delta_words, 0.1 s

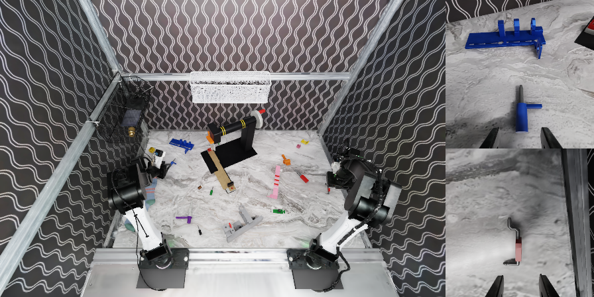R 549 840 435, 14 99 9, 96 -11 -25, 32. L -316 855 577, 37 51 78, 91 0 -42, 37. Camera 900, 0 78 63, 100 0 0

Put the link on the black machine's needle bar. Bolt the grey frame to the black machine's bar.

R down 1 away 2 tipaway 1 close 1 L right 0 tipaway 0 open 1
